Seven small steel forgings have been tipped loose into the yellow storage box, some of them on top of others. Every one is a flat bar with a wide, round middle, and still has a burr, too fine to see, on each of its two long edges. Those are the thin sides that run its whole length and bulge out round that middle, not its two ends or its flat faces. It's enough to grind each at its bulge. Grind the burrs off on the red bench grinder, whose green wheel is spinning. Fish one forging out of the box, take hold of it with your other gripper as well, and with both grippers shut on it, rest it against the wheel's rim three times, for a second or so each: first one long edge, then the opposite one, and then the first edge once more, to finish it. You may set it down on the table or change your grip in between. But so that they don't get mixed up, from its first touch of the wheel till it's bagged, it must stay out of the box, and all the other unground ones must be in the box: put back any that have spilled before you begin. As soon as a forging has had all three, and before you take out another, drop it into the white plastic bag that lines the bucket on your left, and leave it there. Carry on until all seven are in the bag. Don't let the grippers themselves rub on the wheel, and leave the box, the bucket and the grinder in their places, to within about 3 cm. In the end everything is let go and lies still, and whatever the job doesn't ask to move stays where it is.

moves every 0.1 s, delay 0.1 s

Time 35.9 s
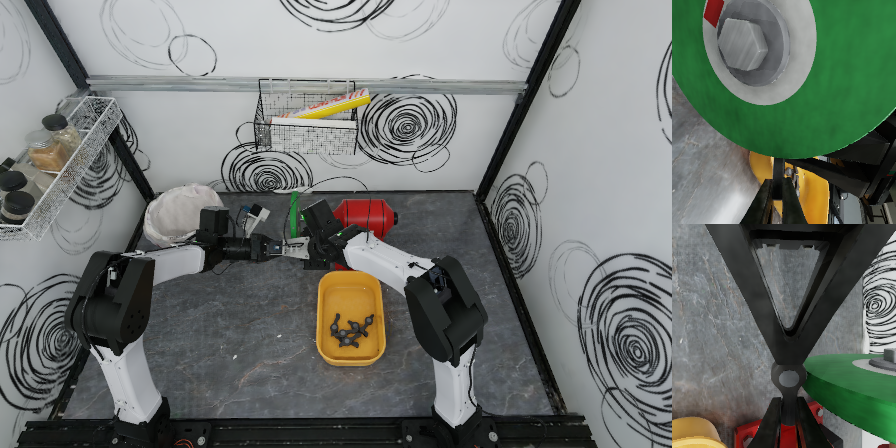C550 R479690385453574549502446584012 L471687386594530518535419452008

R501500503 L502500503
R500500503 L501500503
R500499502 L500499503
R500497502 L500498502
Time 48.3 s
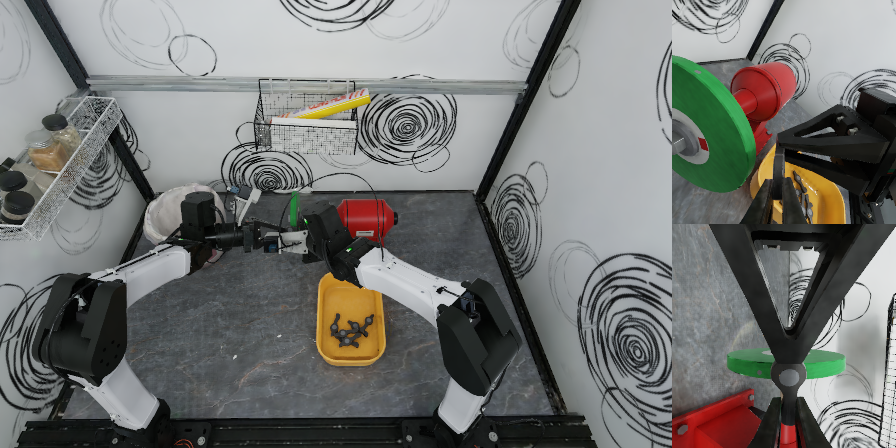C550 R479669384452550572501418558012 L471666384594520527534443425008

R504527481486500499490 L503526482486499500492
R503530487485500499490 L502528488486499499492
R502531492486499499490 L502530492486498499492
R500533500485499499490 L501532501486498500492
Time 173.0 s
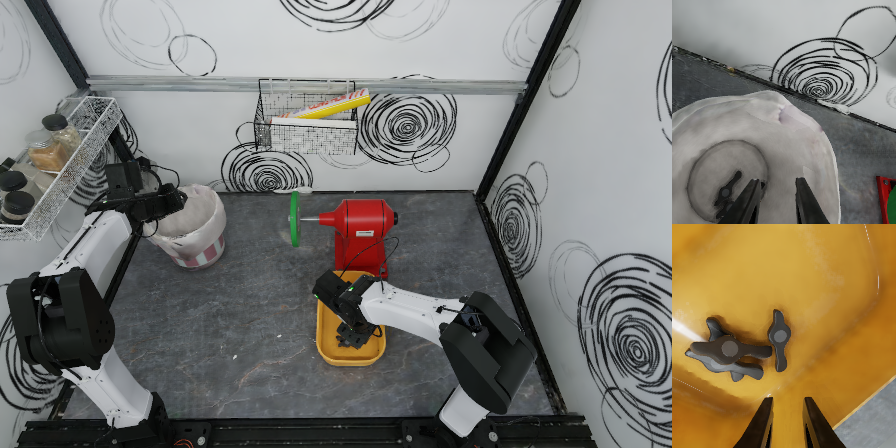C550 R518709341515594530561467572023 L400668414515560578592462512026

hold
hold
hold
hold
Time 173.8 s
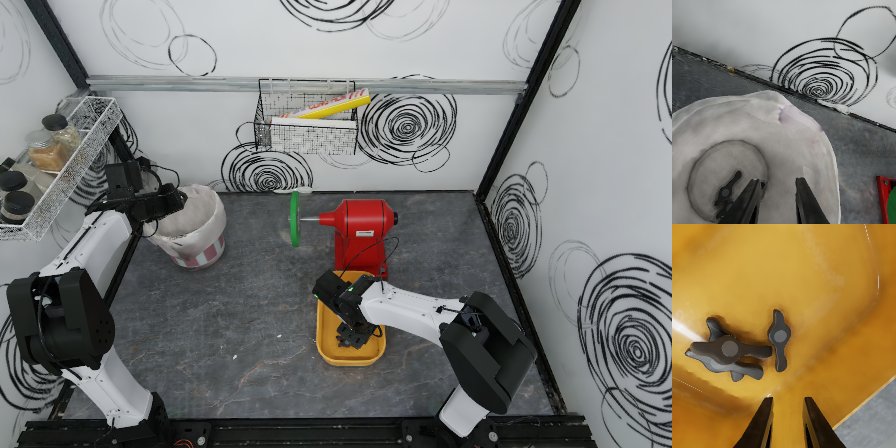C550 R518709341515594530561467572023 L400668414515560578592462512026

hold
hold
hold
hold
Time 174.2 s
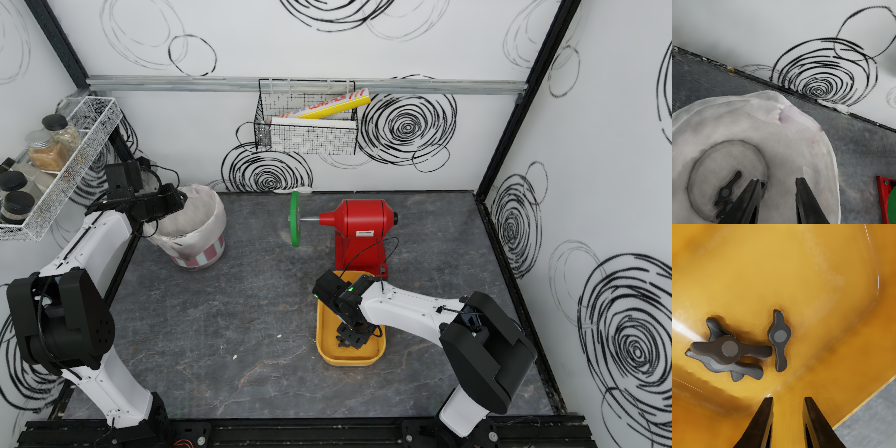C550 R518709341515594530561467572023 L400668414515560578592462512026

R498501503498500503500
R496502505496500505500
R490505511493499512512
R484507517490498517512
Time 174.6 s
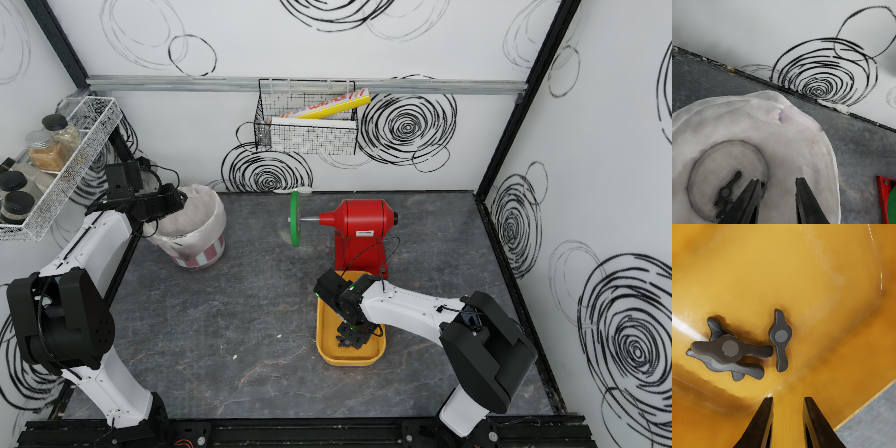C550 R518709342514595528562470572025 L400668414515560578592462512026

R478509521489496522507
R472510522490494524500
R472512518493493521500
R473512514496494517500
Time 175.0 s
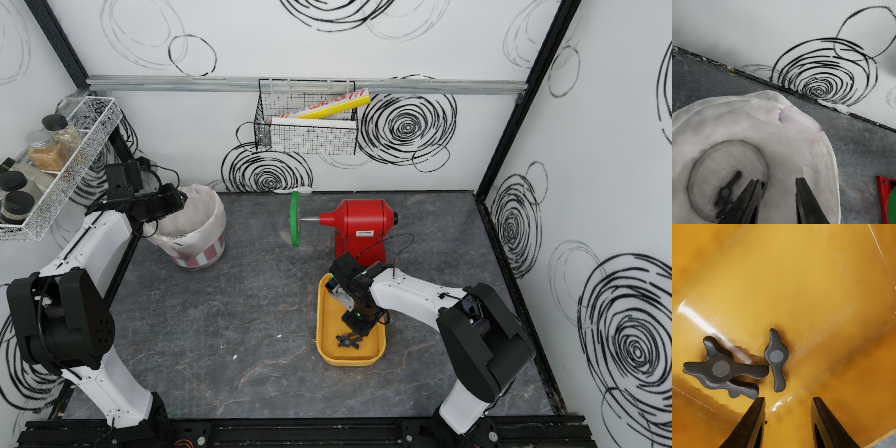C550 R518712346501598519567485573034 L400668414515560578592462512026

R477512511498495512500
R482513509499496508500
R487511507499497506500
R490512506500498504500
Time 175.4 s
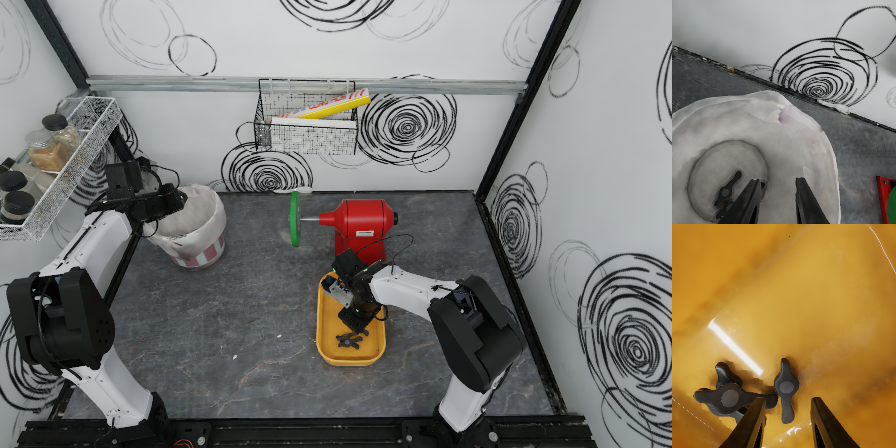C550 R513715348489598516566496575034 L400668414515560578592462512026

R492512505500498503500
R494513504499498502500
R495514503
R495514502
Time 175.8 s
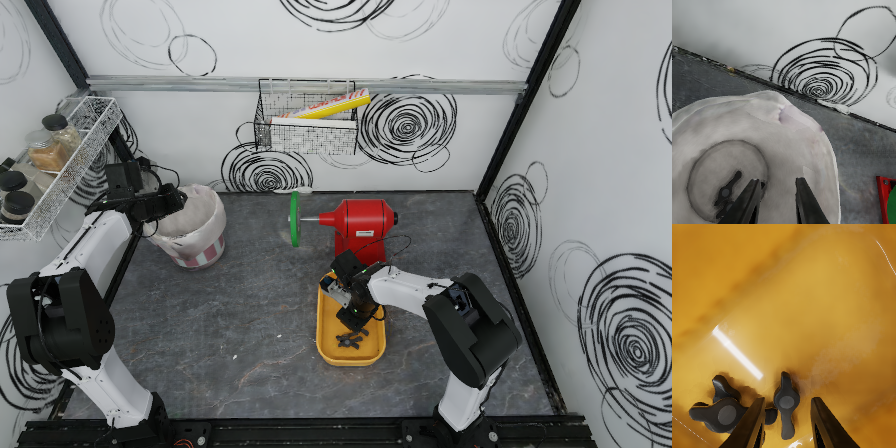C550 R511717349487598516565496576034 L400668414515560578592462512026

R495512502
R495511501
R495511502
R496510501
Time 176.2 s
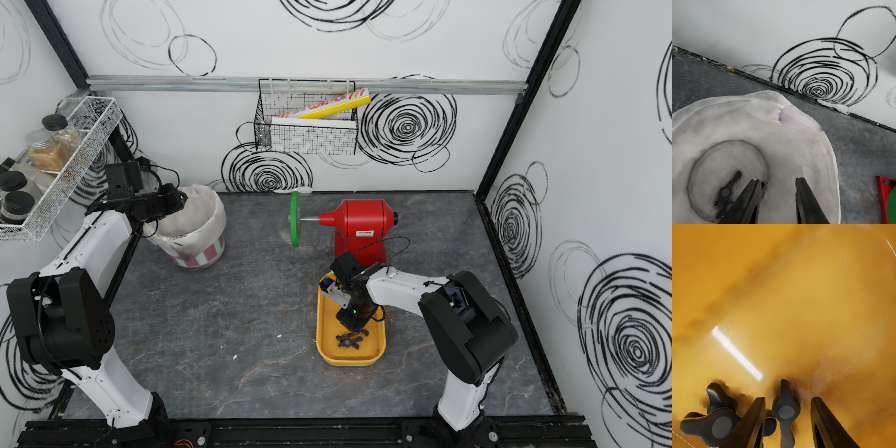C550 R511719350487598516565496576034 L400668414515560578592462512026

R496509501
R496507500
R496507500
R496507500
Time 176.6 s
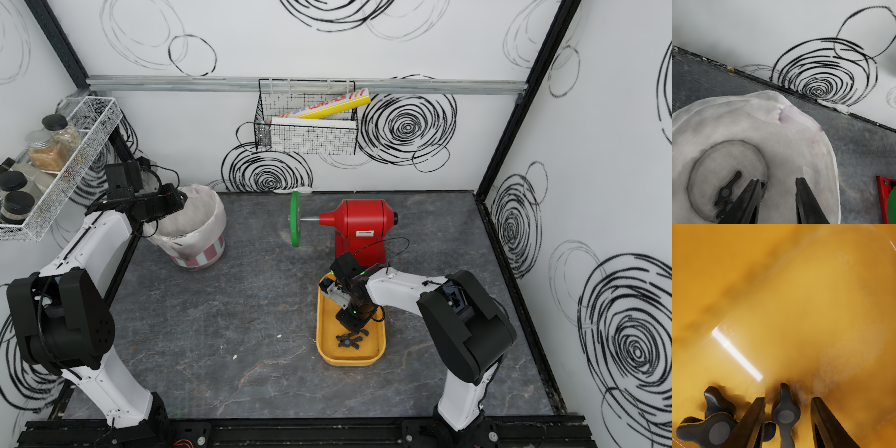C550 R511719350487598516565496576034 L400668414515560578592462512026

R496507500
R497505500
R498503501
hold
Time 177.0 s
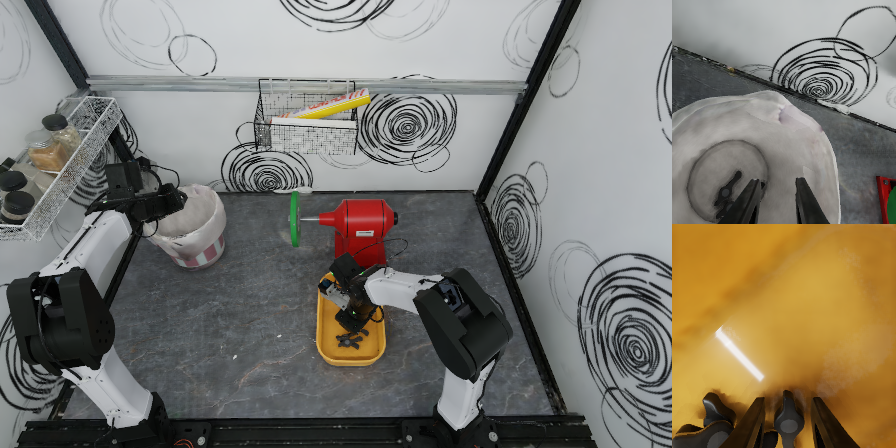C550 R510721350486598515564498577034 L400668414515560578592462512026

hold
hold
hold
hold
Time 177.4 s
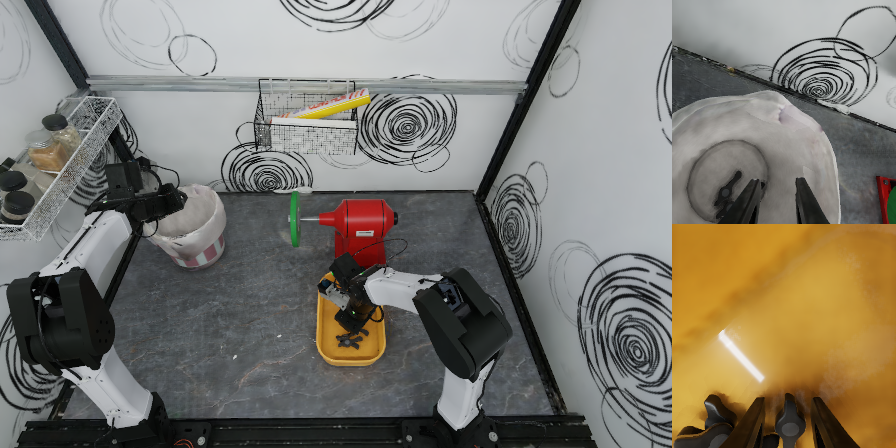C550 R510721350485598515564498577034 L400668414515560578592462512026

hold
hold
hold
hold
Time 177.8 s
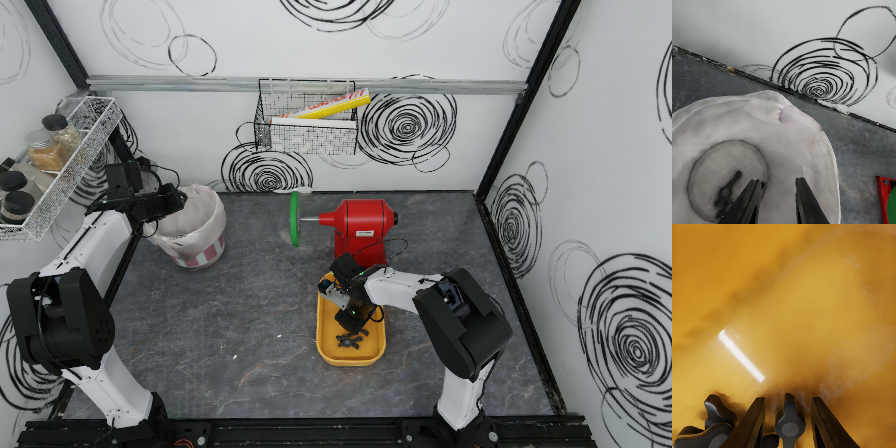C550 R510721350485598514564499577034 L400668414515560578592462512026

hold
hold
hold
hold
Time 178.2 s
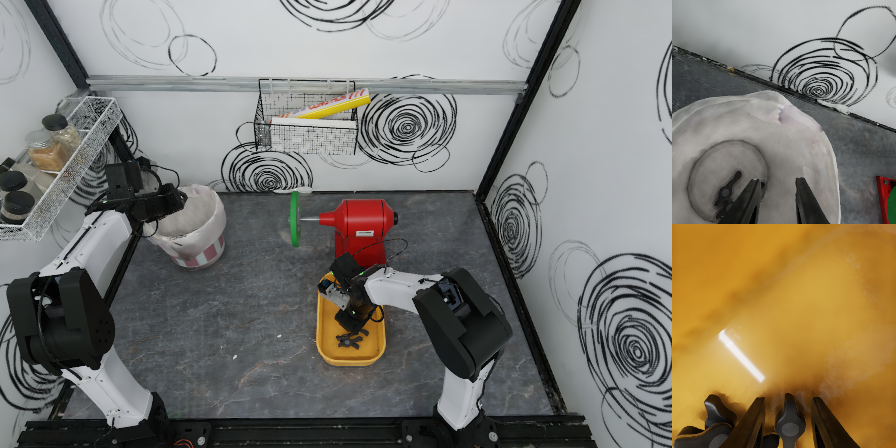C550 R510721350485598514564499577034 L400668414515560578592462512026

hold
hold
hold
hold
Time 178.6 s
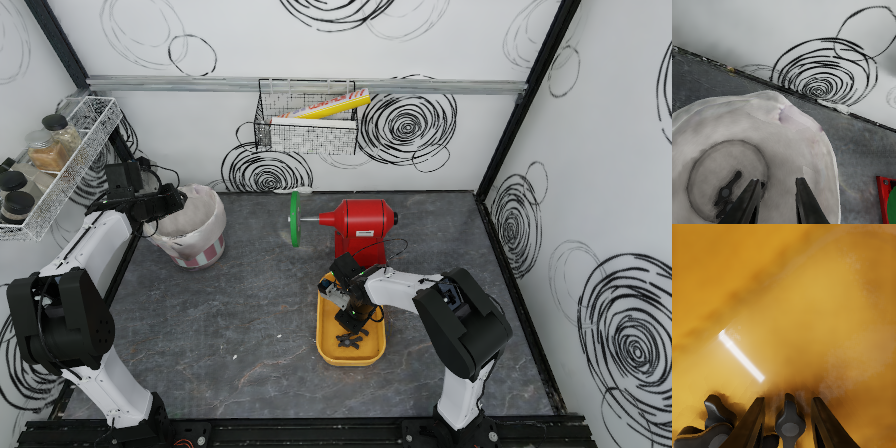C550 R510721350485598514564499577034 L400668414515560578592462512026

hold
hold
hold
hold
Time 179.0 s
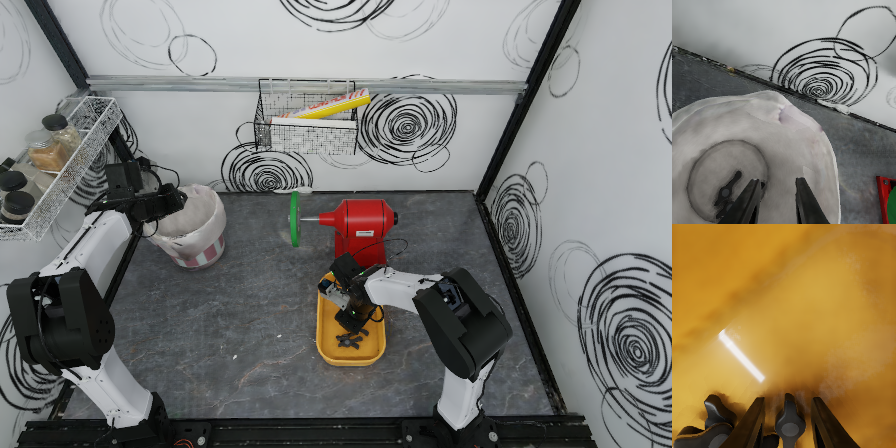C550 R510721350485598514564499577034 L400668414515560578592462512026

hold
R500500500500500500465
R500500500500500500465
R501500500500500500482
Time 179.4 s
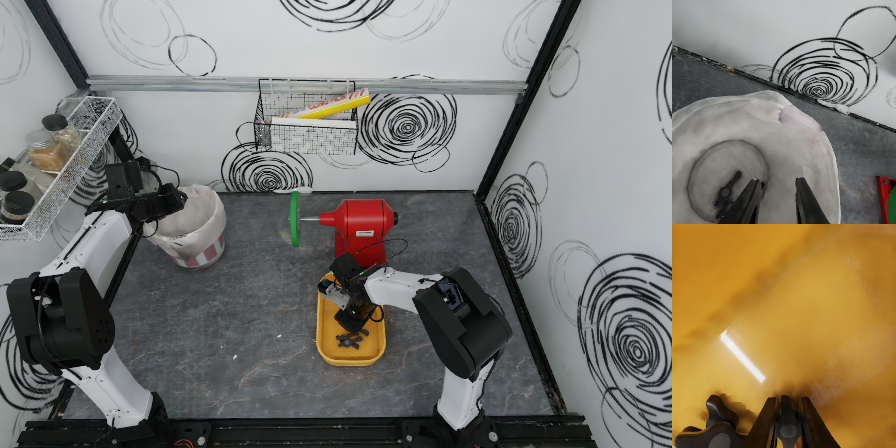C550 R510721350484598514564499577018 L400668414515560578592462512026

R500500500500500500482
R500500500500500500482
R501499500
R501498499
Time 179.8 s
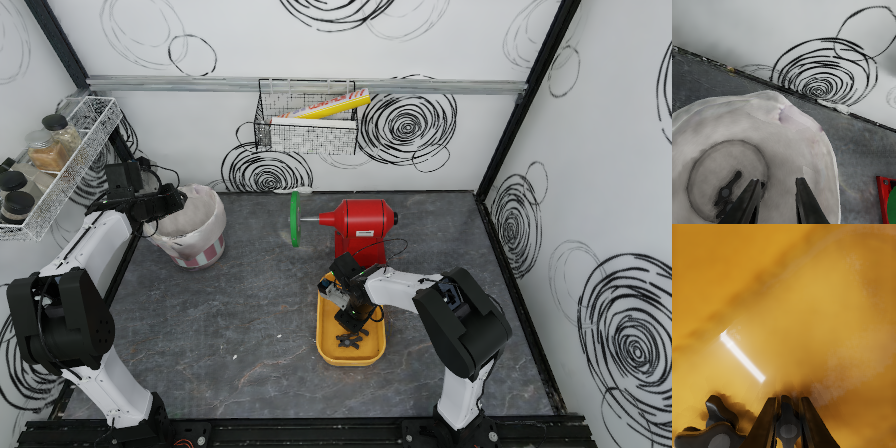C550 R510721350484598514564499577018 L400668414515560578592462512026

R501491499
R502485498
R498478501501496500490
R493472504501492500490
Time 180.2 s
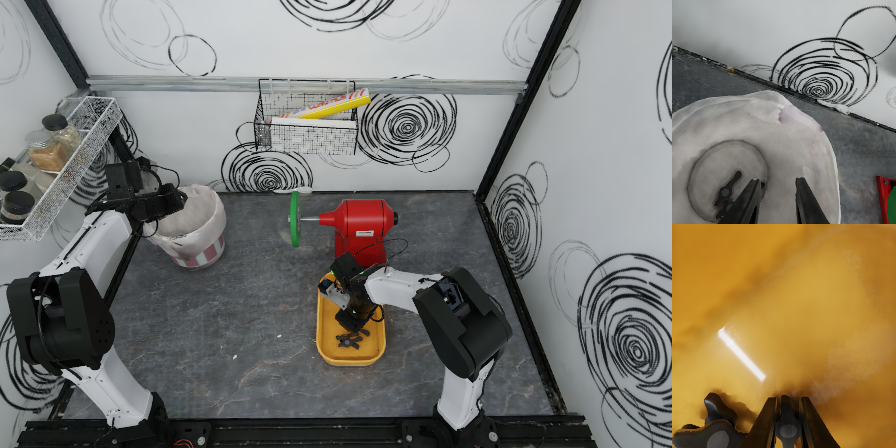C550 R510721350485598513564499577018 L400668414515560578592462512026

R482475509502484501490
R476482511502478501490
R475494509500475499490
R475503505499474498490
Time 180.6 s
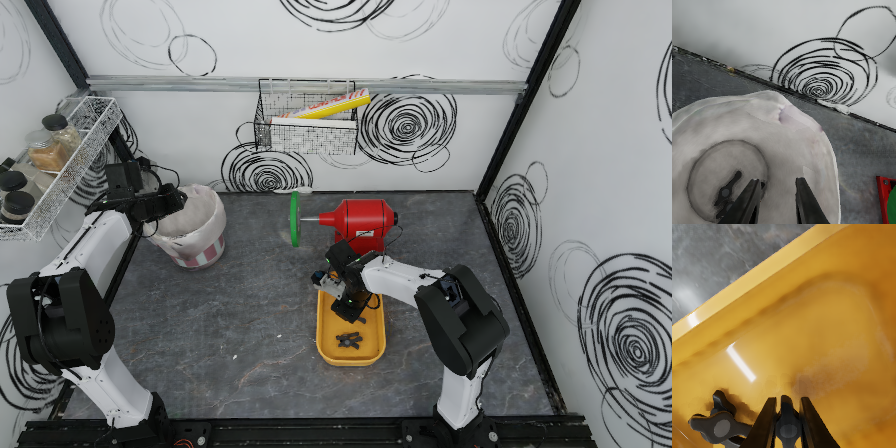C550 R507715354484598515557497582018 L400668414515560578592462512026

R479509500498479499490
R483511498499484501490
R488510496499490502490
R488508497500493503490
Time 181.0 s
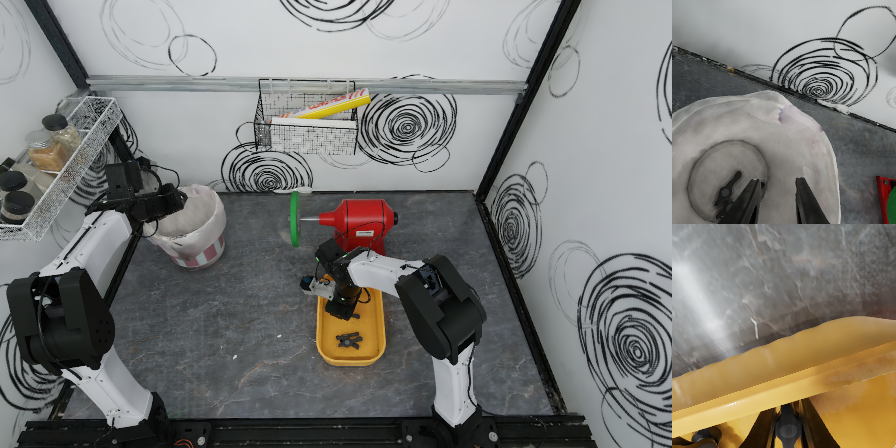C550 R503720356486598510539496592018 L400668414515560578592462512026

R488503497500495503490
R489501496500496503490
R489501496500496504514
R489501496500497503508
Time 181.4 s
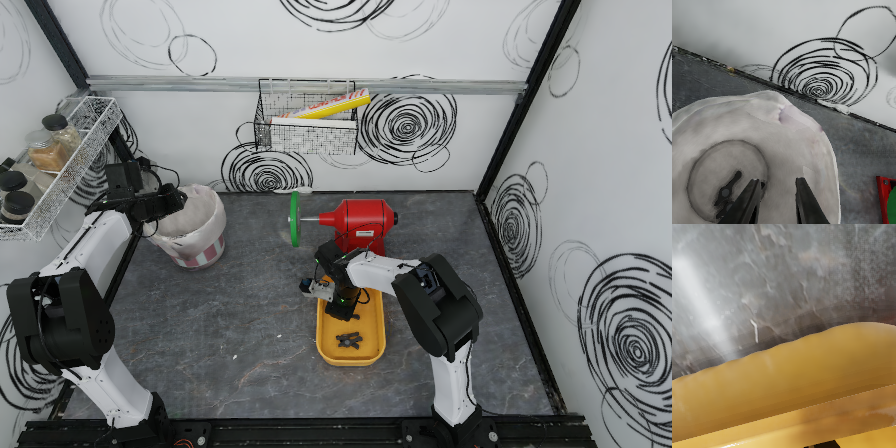C550 R503721357486599509536496593018 L400668414515560578592462512026

R489501496500497503507
R491501494498497503500
R492501494498498502500
R494501494498498502500
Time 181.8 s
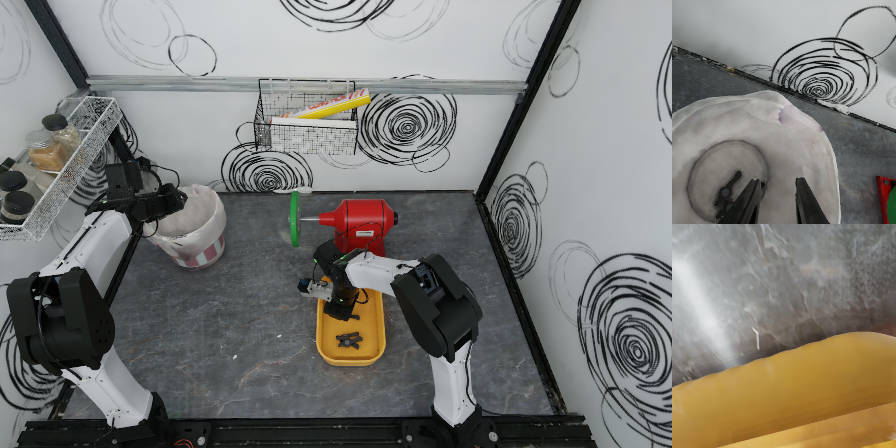C550 R501721357485598511535495593026 L400668414515560578592462512026

R494501495498498502500
R496498495
R499495497
R505485497
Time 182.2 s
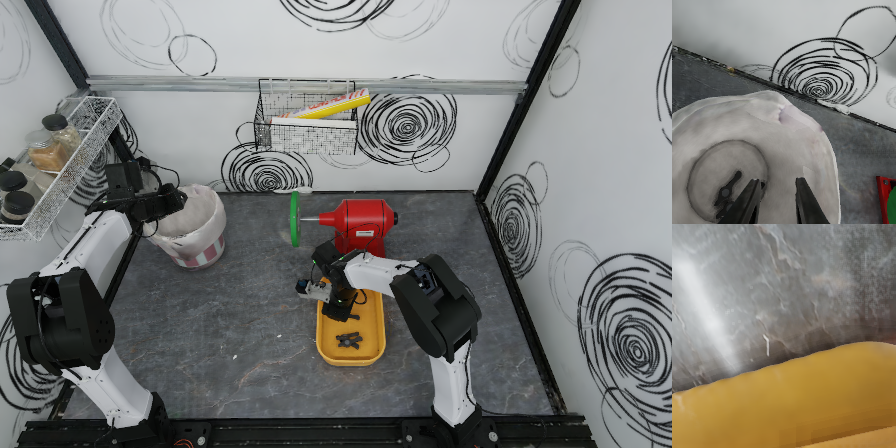C550 R500721356482598509534497594026 L400668414515560578592462512026

R510475497500500501500
R523466495501501502500
R533459494503501504500
R533465495503502504500
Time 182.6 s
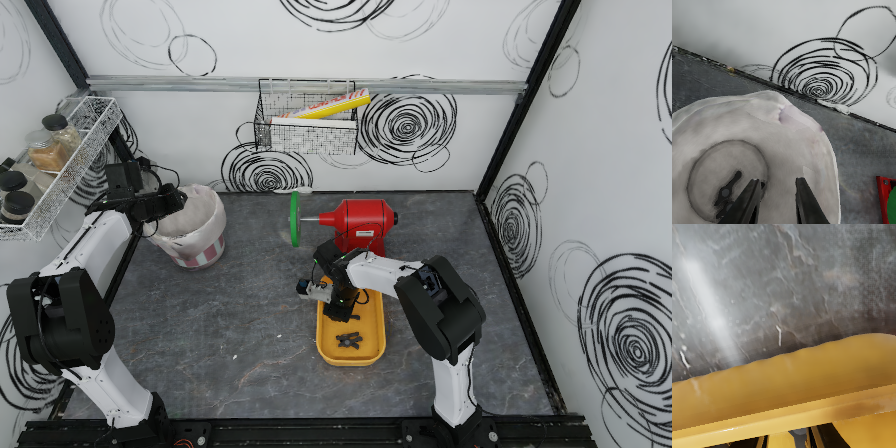C550 R500719354481598507532499595026 L400668414515560578592462512026

R526477495
R517487494
R515491493500499500500
R515489494
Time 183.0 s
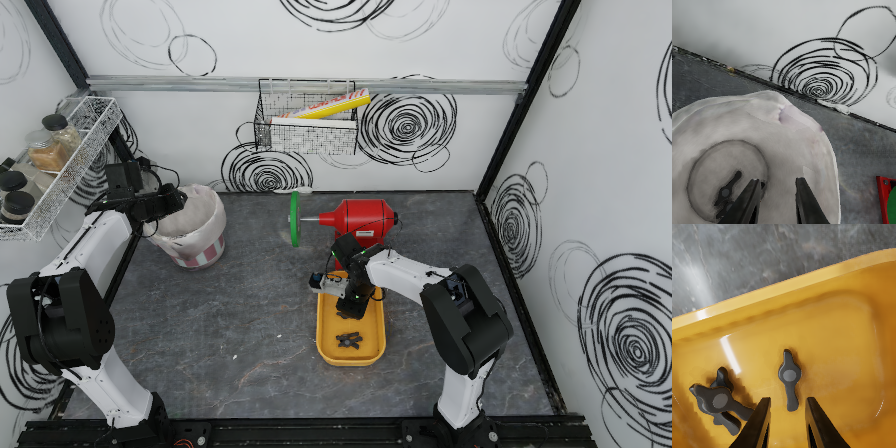C550 R507712354478597510534498594026 L400668414515560578592462512026

R513487497
R510487499
R509489499
R508491499
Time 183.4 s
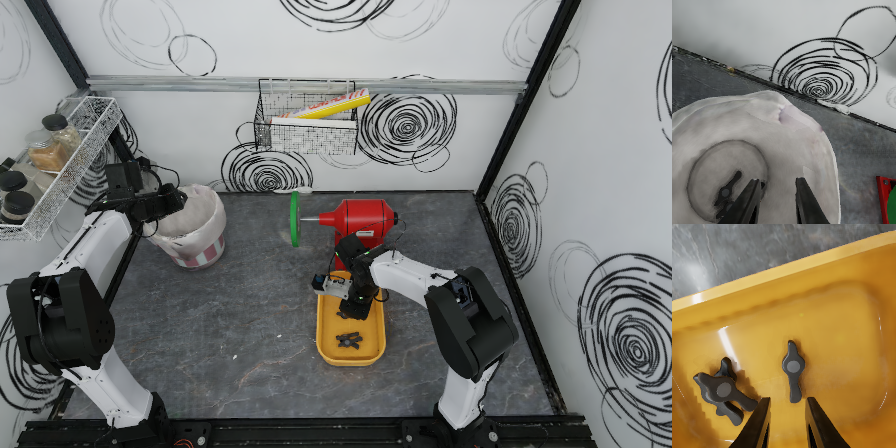C550 R509711352477597509532499595026 L400668414515560578592462512026

R508490499
R508491499
R507492499
R505496500
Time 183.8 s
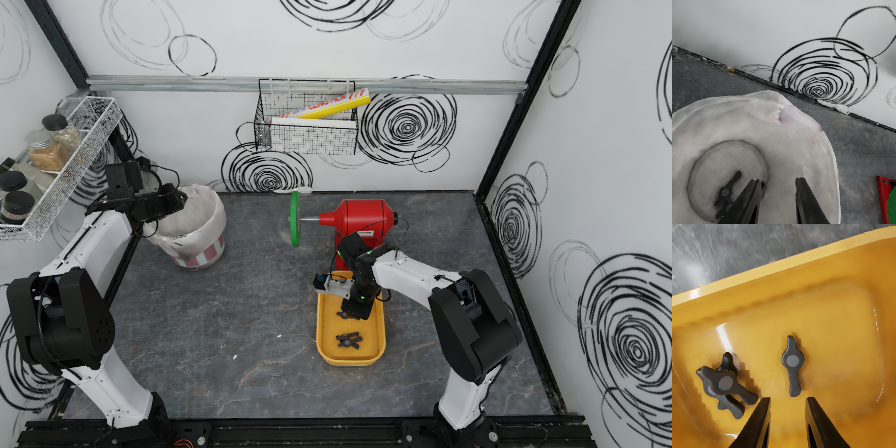C550 R510709352477597510533498594026 L400668414515560578592462512026

R503499500
R502501500
hold
hold
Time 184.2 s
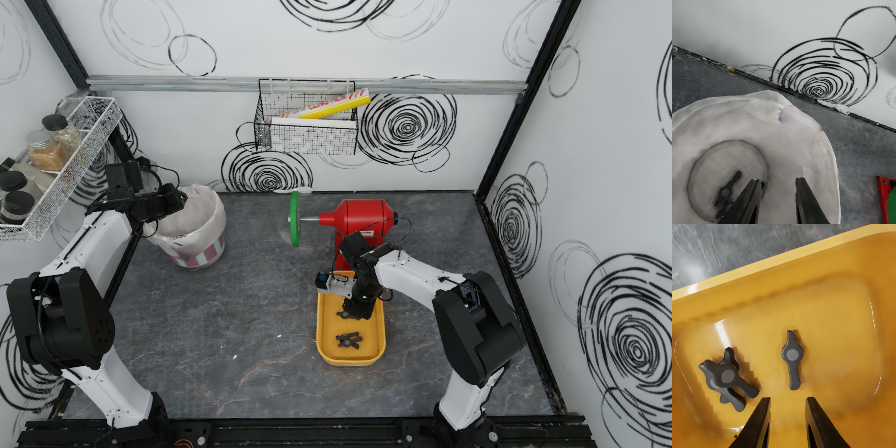C550 R511709352477597510533499594026 L400668414515560578592462512026

hold
hold
hold
hold
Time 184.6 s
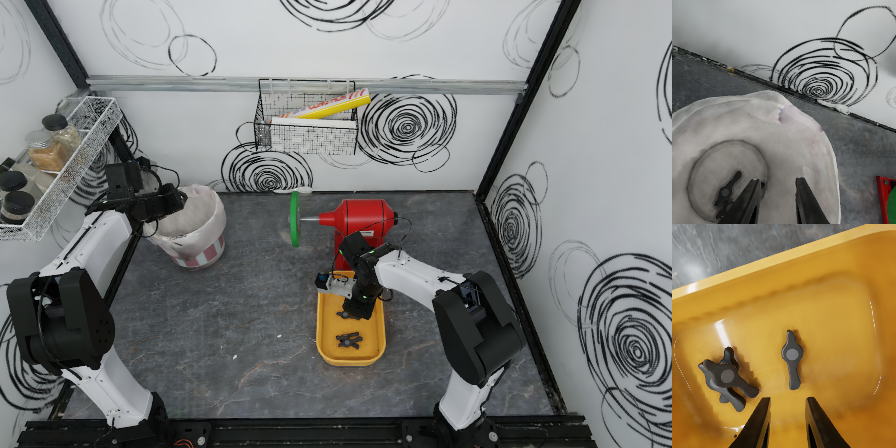C550 R511709352477597510533498594026 L400668414515560578592462512026

hold
hold
hold
hold
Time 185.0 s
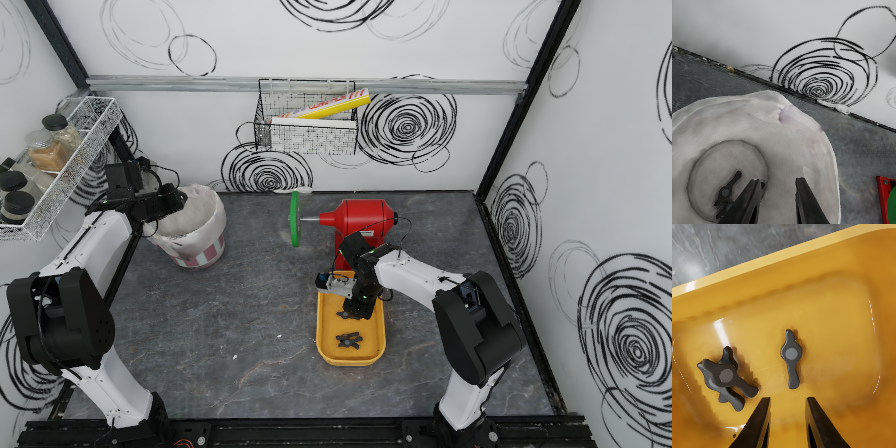C550 R511709352477597510533498594026 L400668414515560578592462512026

hold
hold
hold
hold
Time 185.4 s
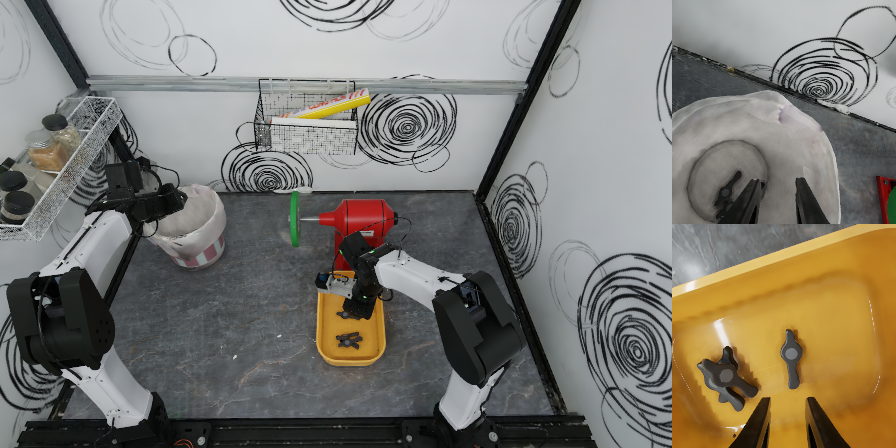C550 R511709352477597510533498594026 L400668414515560578592462512026

hold
hold
hold
hold
